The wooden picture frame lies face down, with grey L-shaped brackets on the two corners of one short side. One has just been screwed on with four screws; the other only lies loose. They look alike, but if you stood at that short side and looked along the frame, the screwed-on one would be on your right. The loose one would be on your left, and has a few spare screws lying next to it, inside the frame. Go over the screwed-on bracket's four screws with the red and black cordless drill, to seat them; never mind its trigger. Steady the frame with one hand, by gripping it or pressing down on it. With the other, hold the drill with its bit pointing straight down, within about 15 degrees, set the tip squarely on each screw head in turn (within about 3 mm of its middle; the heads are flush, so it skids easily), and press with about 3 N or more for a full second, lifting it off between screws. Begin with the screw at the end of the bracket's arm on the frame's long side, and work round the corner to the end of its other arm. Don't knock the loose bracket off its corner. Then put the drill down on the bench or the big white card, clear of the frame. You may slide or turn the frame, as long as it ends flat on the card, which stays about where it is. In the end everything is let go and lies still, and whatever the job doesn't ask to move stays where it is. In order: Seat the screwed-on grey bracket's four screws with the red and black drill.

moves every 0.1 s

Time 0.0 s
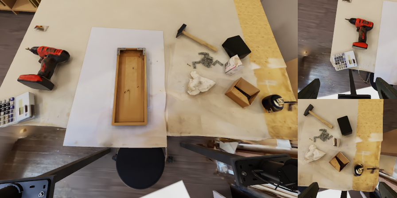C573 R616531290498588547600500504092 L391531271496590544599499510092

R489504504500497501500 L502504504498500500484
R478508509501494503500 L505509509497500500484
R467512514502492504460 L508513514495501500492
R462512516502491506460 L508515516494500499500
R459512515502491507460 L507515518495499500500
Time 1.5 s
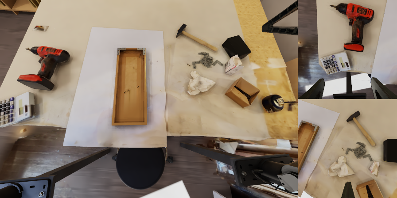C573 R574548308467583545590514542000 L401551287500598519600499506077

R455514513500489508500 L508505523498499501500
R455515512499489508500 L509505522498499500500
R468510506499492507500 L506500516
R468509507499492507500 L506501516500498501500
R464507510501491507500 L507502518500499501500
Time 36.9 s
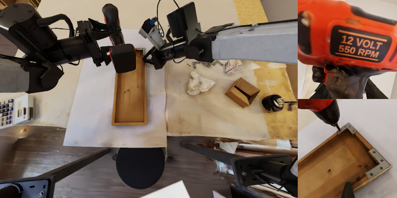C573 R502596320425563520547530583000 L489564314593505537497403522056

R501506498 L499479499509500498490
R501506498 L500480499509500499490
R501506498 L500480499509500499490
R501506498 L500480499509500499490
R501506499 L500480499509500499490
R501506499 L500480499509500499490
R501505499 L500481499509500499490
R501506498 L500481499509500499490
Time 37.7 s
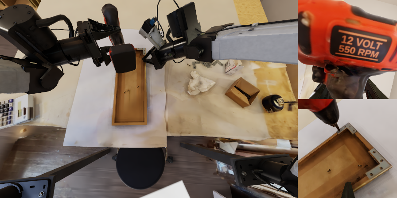C573 R502596320425563520547530583000 L489564314593505537496403522056

R501506498 L500482499509500499490
R501506498 L500483499508500499490
R501506498 L500485499506500500490
R501506499 L500487499505500500490
R501506498 L500488499504500499490
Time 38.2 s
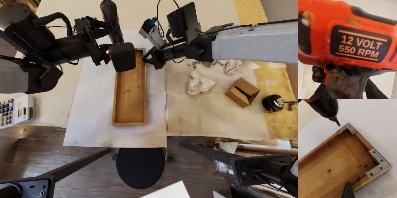C573 R502596320425563520547530583000 L489562314593503538496402517056

R501506499 L501490504503499499490
R501506498 L501495508502498499490
R501506499 L502497512501497499490
R501506499 L502497514501497499490
R501506499 L503497515501497499490
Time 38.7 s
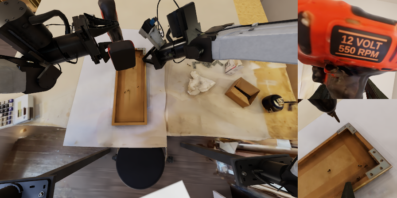C573 R502596320425563520547530583000 L488561315592502539495401515056

R501506498 L503500514
R501506498 L503504513499498499490
R501506498 L503508511497499500490
R501506498 L504510511497499500490
R501506499 L504510510497499500490
R501506498 L503509510497499500490
R501506498 L503509510497499500490
R501506498 L504509510497499500490
R501506498 L504509510497499500490
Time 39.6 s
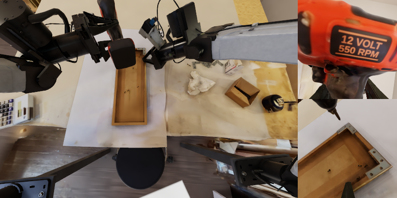C573 R502596320425563520547530583000 L488560316592502540495401515056

R501506498 L504509510
R501506499 L503509509
R501506498 L503510506497500500490
R501506498 L502509502497500500490
R501506499 L501505501
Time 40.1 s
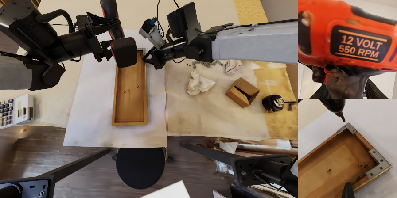C573 R502596320425563520547530583000 L489562318591502541495402517056

R501506498
R501506499 L501498499
R501506499 L501498499
R501506499
R501506498
R501506498
R501506498
R501506499
R501506499
R501506498
R501506498 L499500499
R501506498 L499501498501500501490
R501506499 L499502498
R501506499 L499503498500500502490
R501506498 L499504498
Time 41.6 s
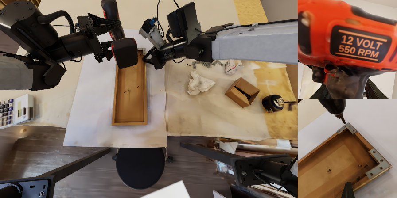C573 R502596320425563520547530583000 L489563318591503541495402518056

R501506498 L499505498499500502490
R501506499 L499504498
R501506499 L499505498
R501506498 L499507498498500502490
R501506498 L499509498497500502490
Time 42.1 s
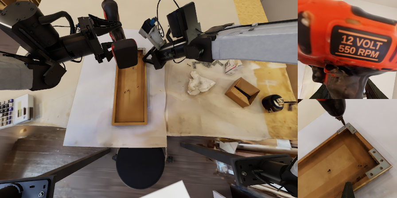C573 R502596320425563520547530583000 L489564318591504541496402520056

R501506499 L499511498496500502490
R501506498 L499511498497500502490
R501506498 L499513498496500502490
R501506499 L499513498496500502490
R501506499 L499513498496500502490
R501506498 L499513498496500502490
R501506499 L499513498496500502490
R501506499 L499513498496500502490
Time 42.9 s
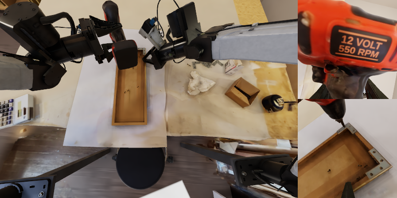C573 R502596320425563520547530583000 L489565318591505541496402521056

R501506498 L499513498496500502490
R501506499 L499512499496500502490
R501506499 L499511499496500501490
R501506499 L498511499496500501490
R501506499 L498508498497500501490
R501506499 L498504498499500500490
R501506498 L498504499
R501506498 L498504499
R501506499 L498504499
R501506498 L498504499
R501506499 L498504499
R501506499 L498504499
R501506499 L498503499
R501506499 L499504498
R501506499 L499504498
R501506499 L499504498
R501506499 L499504498
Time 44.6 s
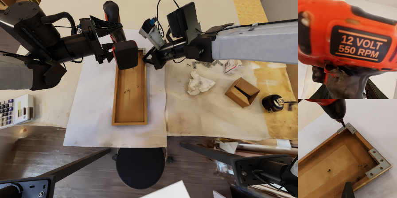C573 R502596320425563520547530583000 L489565318591506540497402520056

R501506499 L499504498
R501506499 L499503498
R501506499 L500503499
R501506499 L500503499
R501506499 L500503499
R501506499 L500495499502500500490
R501506499 L500486499506500499490
R501506499 L499483499507500498490
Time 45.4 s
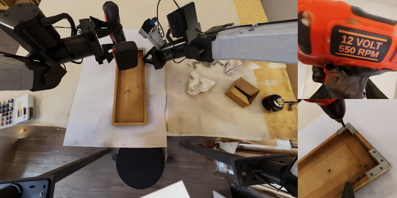C573 R502596320425563520547530583000 L489565317591505541497402519056

R501506499 L499479500508500498490
R501505499 L500479501508500498490
R501506499 L501479501507500498490
R501505499 L501479501507500498490
R501505499 L501479502507500498490
R501506499 L500479502507500498490
R501506499 L500479501507500498490
R501506499 L501479501507500499490
R501506499 L501480501507500499490
R501506499 L500480502507500499490
R501506498 L500481502506500499490
R501506499 L501481501506500499490
R501506499 L501482501506500499490
R501506499 L502482504506500498490
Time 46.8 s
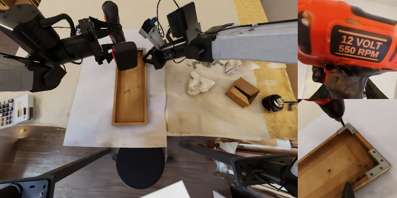C573 R502596320425563520547530583000 L489564317591504541497402517056

R501506499 L504483507505500498490
R501506499 L506487510503500498490
R501506499 L506489512
R501506498 L505494510
R501506499 L504504507498500499490
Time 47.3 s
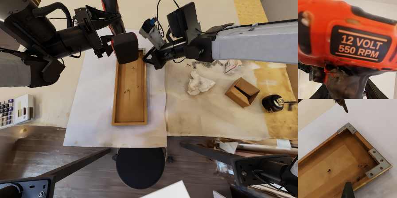C573 R502596320425563520547530583000 L490558319591500541494401512056

R501506499 L503512505495500500490
R501506499 L503513505495500500490
R501506499 L503515505494500500490
R501506499 L503517505493500501490
R501506499 L503517505494500501490
R501505499 L503516505494500500490
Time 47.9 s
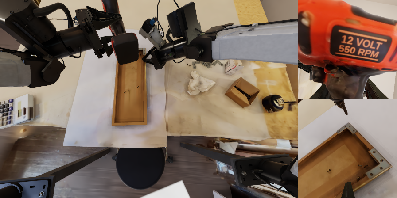C573 R502596320425563520547530583000 L490559319591501541495401514056

R501506499 L503513505495500500490
R501506499 L503514505495500500490
R501506499 L503514505496500500490
R501506499 L503514505496500500490
R501506499 L503513505496500500490
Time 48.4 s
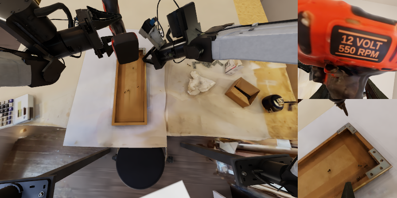C573 R502596320425563520547530583000 L490560320591501541494401515056

R501506499 L503512504497500501490
R501506498 L502510502
R501505499 L501505501
R501506499
R501506499
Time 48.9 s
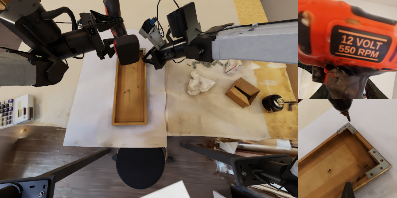C573 R502596320425563520547530583000 L490562320591502541495402517056

R501506499
R501506499
R501506499
R501506499
R501506499
R501506499 L500500499499500499490
R501506499 L500500500498500499490
R501506499 L500501500
R501506499 L499502500497500500490
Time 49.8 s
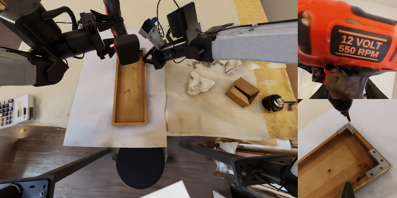C573 R502596320425563520547530583000 L491562320591503541495402518056

R501506499 L500503500497500500490
R501505499 L500504500497500500490
R501506499 L499503500497500500490
R501506499 L500504500497500500490
R501506499 L500506500496500501490
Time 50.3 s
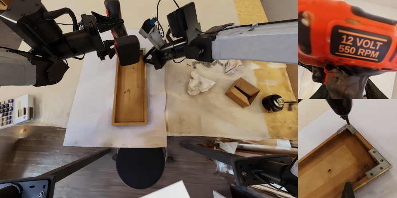C573 R502596320425563520547530583000 L490564320591505541495402521056

R501506499 L500507500496500501490
R501506499 L500508500496500501490
R501506499 L500509500496500500490
R501506499 L500511500495500501490
R501506499 L500513500495500501490
R501506499 L500512500495500501490
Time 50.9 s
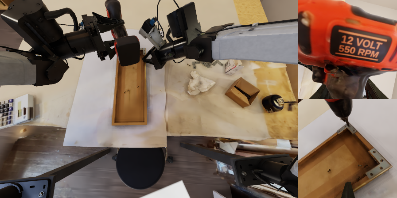C573 R502596320425563520547530583000 L491564321591506541496403523056

R501506499 L499512499495500501490
R501506499 L499512499495500500490
R501506499 L499512499495500500490
R501506499 L499513499495500501490
R501506499 L499512499495500501490
R501506499 L499512499496500501490
R501506499 L499511499496500500490
R501506499 L499508499497500500490
R501506499 L499505499498500500490
R501506499 L499504499
R501506499 L499504499
R501506499 L499504499
R501506499 L499504499
R501506499 L499504499
R501506499 L499504499
R501506499 L500504499
R501506499 L500504499
R501506499 L499504499
R501506499 L500504499
R501506499 L500504499
R501506499 L499504499
R501506499 L500504499
R501506499 L500504499
R501506499 L500503499
R501506499 L499495499503500499490
R501506499 L499487499506500499490
R501506499 L500484499508500499490
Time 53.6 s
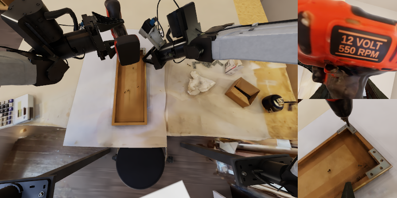C573 R502596320425563520547530583000 L490564321591505542495403523056

R501505499 L500480498510500499490
R501506499 L499480498509500499490
R501506499 L500481499509501499490
R501506499 L500481499509501499490
R501506499 L500481499509501499490
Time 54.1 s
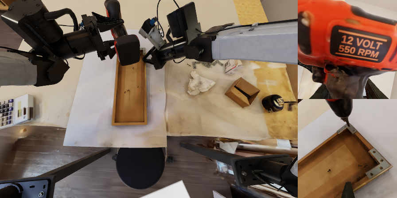C573 R502596320425563520547530583000 L490564321591505542495403523056

R501506499 L500481499509500499490
R501506499 L500481499509501499490
R501506499 L500481499509501499490
R501506499 L500482499508500500490
R501506499 L500485499507500500490
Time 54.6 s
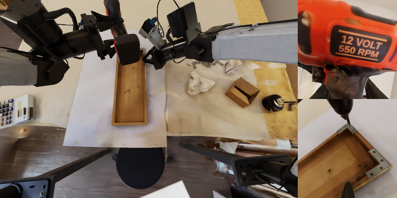C573 R502596320425563520547530583000 L490563321591503542494402521056

R501506499 L500485499506500500490
R501506499 L500486499505500500490
R501506499 L500486499504500499490
R501506499 L504487499504501499490
R501506499 L509488499504501499490
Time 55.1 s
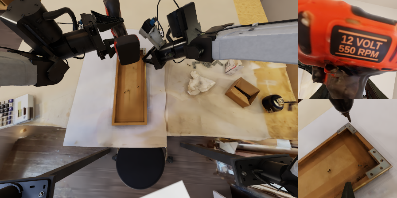C573 R502596320425563520547530583000 L490563321591503542495402518056

R501506499 L513489499504501499490
R501505499 L515489499504500499490
R501506499 L514489501504500499490
R501506499 L509492504502499499490
R501506499 L504495507
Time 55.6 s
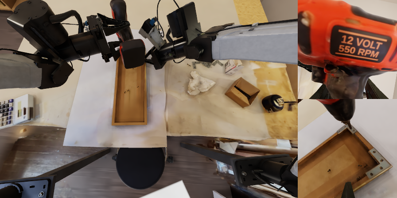C573 R502596320425563520547530583000 L495563318592503538496402517056

R501506499 L501495509501497499490
R501506499 L501497509500497499490
R501506499 L501499509499498499490
R501505499 L502499508
R501506499 L502499508
R501506499 L502499508
R501506499 L502499508
R501506499 L502499508
R501506499 L502499508
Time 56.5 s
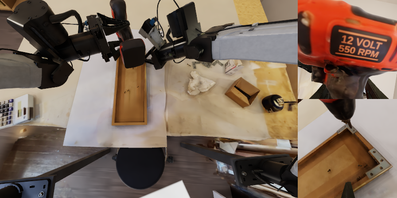C573 R502596320425563520547530583000 L495563318592503539496401517056

R501506499 L502499508
R501506499 L501502507
R501506499 L501505504
R501506499 L500508502
R501506499 L500506501
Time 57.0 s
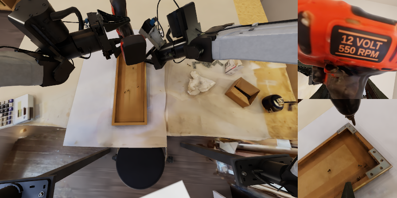C573 R502596320425563520547530583000 L495562320591502540495402517056

R501506499 L500503500
R501506499
R501506499
R501506499
R501506499
R501506499
R501506499
R501506499
R501506499
R501506499
R501506499
R501506499 L500500499
R501506499 L499501499501500501490
R501505499 L499503499
R501506499 L499503499500500502490
R501506499 L499504499
R501506499 L499504499499500502490
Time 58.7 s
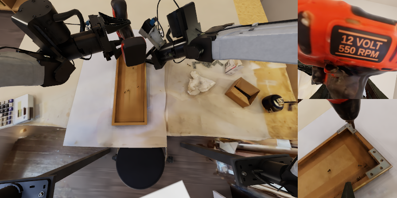C573 R502596320425563520547530583000 L495564320591504540496402519056

R501506499 L499502499
R501506499 L499503499
R501506499 L499504499499500501490
R501506499 L499507499498500501490
R501506499 L499510499497500502490
R501506499 L499512499496500502490
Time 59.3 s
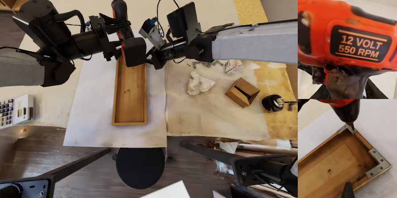C573 R502596320425563520547530583000 L495565320591505540497402520056

R501506499 L499513499496499502490
R501506499 L499514500495499502490
R501506499 L499514499495500502490
R501506499 L499513499495500502490
R501506499 L499513499495500502490
R501505499 L499513499496500502490
R501506499 L499514499496500502490
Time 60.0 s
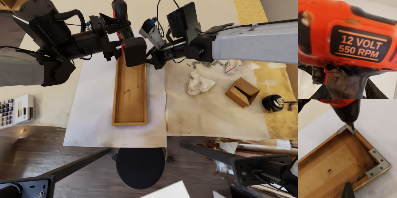C573 R502596320425564519547530583000 L495565320591506540497402521056

R501506499 L499513498496500501490
R501506499 L499513498496500501490
R501506499 L499513499496500501490
R501506499 L499509499497500501490
R501506499 L499506499499500501490
R501506499 L499505499
R501506499 L499505499
R501506499 L499504499
R501505499 L499504499
R501506499 L499504499
R501506499 L499504499
R501506499 L499504499
R501506499 L499504499
R501506499 L499504499
R501506499 L500504499
R501506499 L500504499
R501506499 L499504499
R501506499 L499503499
R501506499 L499503499
R501506499 L500504499
R501506499 L500495499502499499490
R501506499 L500487499505499498490
R501506499 L499483499507499498490
R501506499 L499480499508499497490
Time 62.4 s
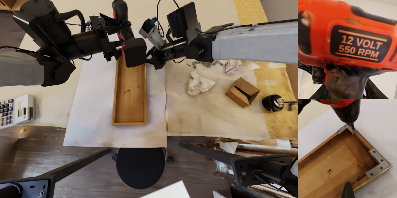C573 R502596320425564519547530583000 L495565320592506540497402520056

R501506499 L499480499508499497490
R501506499 L499480500507499498490
R501506499 L499481500507499498490
R501506499 L499480500507499498490
R501500499 L499480500507499498490
R501494499 L499480500507499498490
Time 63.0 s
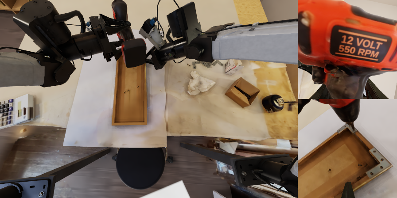C573 R503596319426564519547531583000 L495565320591505540497402519056

R501486499 L499481500507499498490
R499478502 L500481500507500498490
R499470505503500501500 L500479500505500498490
R499462509505500503500 L500476501505501497490
R503455513507500505500 L500473500503501498490
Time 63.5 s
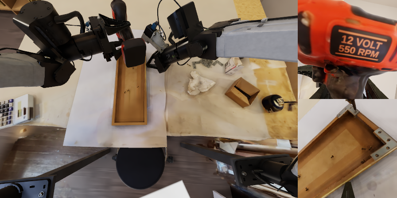C573 R507598314431571511550535579000 L495565320591505541497402519056

R504444518510500507500 L501469500502501498490
R510435519512500508500 L501456501503501498490
R516429521514499510500 L501445504505501498490
R520428522514499511500 L495437516507497502490
R520432519513498510500 L490431528511494505490
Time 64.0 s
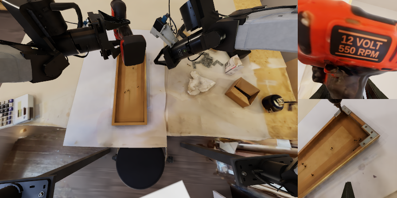C573 R516592315432573512552536577000 L494564321589516542503405530056

R510442516512497510500 L492432524515495503490
R503447514513496510500 L491434522518496501490
R508445511512496509540 L484447525516495506490
R517440510512497509540 L478459530513493512490
R513439514514497510540 L481461526513495509490
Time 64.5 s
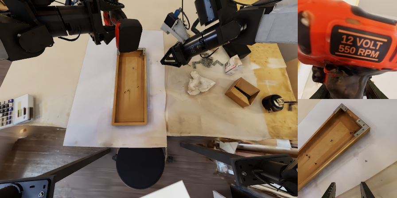C573 R523587315432573511552537577044 L488560329582528550515405529056

R514436514515497510540 L477461528516495511490
R517439508513497509540 L474464529515495514490
R512445508513497509524 L483466522514498511490
R514442509514497509508 L479471522513498513490
R517442505513496509500 L474477522511499516490
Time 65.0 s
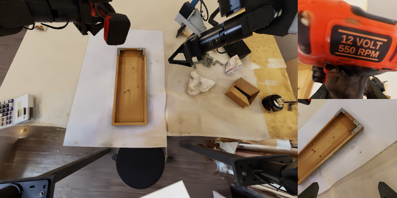C573 R532581313432572512552537577091 L478560336571543556532410528056

R519443505513497509500 L468484521509499520490
R516442508514497509500 L463487523509500522490
R506449509514496508500 L460491521508501523490
R499455510514496508500 L461496518506503523490
R496459511514497508500 L476496516506504515490
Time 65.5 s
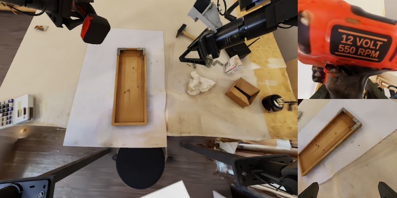C573 R538576311431572511551537577091 L461562339553563557557424530056

R496459511513497508500 L477503512504505515490
R496459512513498508500 L474508507500506517490
R495458513513498508500 L481505506500506513490
R496462512512498507500 L476505508500506514490
R496472510509499505500 L470505505499507516490
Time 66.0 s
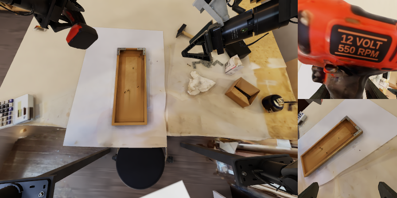C573 R538570312428568514549534580091 L452567337542574552572438531056

R497483508506499503500 L477502505499506513490
R498492505503500501500 L474504504499507514490
R499497503 L471507500496508515490
R500499502 L477507499496507512490
L474509498496508513490
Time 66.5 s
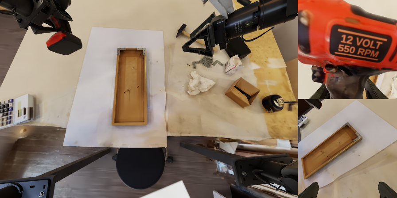C573 R537566314426565517547532583091 L440570332528586541586458530056

L470510494494509514490
L476508494494508511490
L474509494493509512490
L471511490491510513490
L477510491492509510490
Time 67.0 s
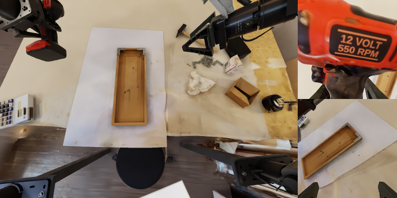C573 R537566314426565517547531583091 L429572325518594528594475524056

L475512489491509510490
L472514485489510511490
L476513486489509509490
L475516485488510509490
L473519482487510509490
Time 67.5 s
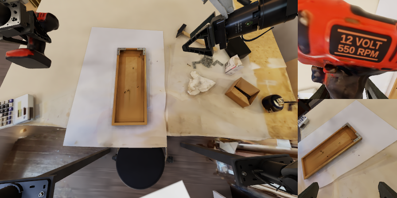C573 R537566314426565517547531583091 L420575317508599515598489515056

L477518482487509508490
L480528482488508507490
L483540479487507506490
L485549474485506505490
L488537476486504503490
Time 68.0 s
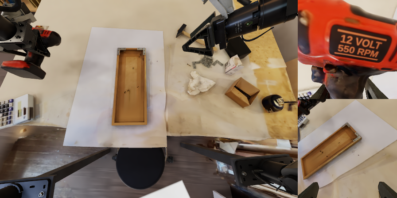C573 R537566314426565518547531583091 L415584311502600504600498506056

L491531484490502502490
L493530491493500501490
L495534489493499501490
L495533487491499501490
L495529487491499501490
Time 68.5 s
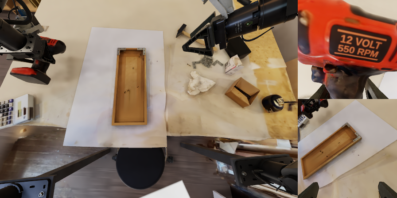C573 R537566314426565518547531583091 L414591310501600504600498504056

L495526489492499501490
L495527489492499501490
L495528487491499501490
L495528487491499501490
L495528488491498501490
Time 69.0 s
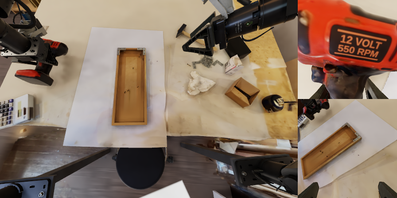C573 R537566314426565518547531583091 L414594310501600505600498503056

L495527488491498501490
L495525488491498501490
L495522487491498501490
L495520487491498501490
L495520488491498501490
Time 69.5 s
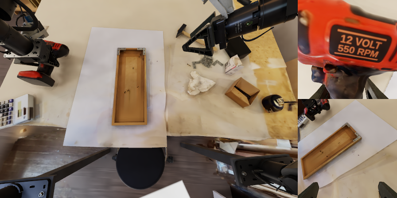C573 R537566314426565518547531582091 L414596310501600505600499503056

L495520488491498501490
L496517489492499501490
L497510491494499500490
L498504494497499500490
L499504497
